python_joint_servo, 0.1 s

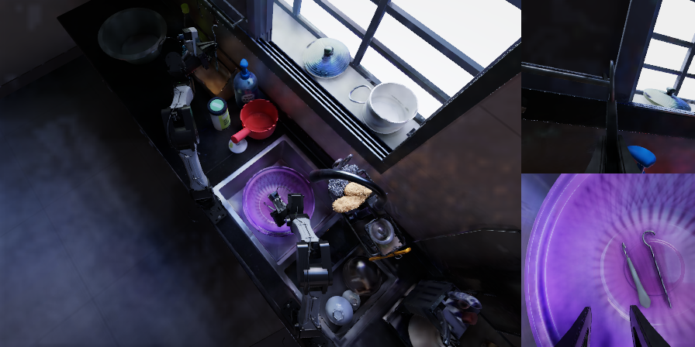R joints 53 130 73 -12 -25 -26, 212 94 -65, -15 50 -85, 98 -5 -21, 38. L joints 60 119 90 50 61 -32, 394 700 345, 98 -5 18, -9 -97 22, 10. Camera 18 -33 1101, 21 26 -94, 77 -64 0
right.servo_j([0.930, 2.277, 1.267, -0.210, -0.437, -0.458])
right.gripper.move(0.038)
left.servo_j([1.052, 2.071, 1.571, 0.879, 1.071, -0.556])
left.gripper.move(0.010)

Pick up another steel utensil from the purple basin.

right.servo_j([0.923, 2.349, 1.330, -0.280, -0.372, -0.613])
left.servo_j([1.071, 2.180, 1.703, 0.939, 0.980, -0.517])
left.gripper.move(0.005)
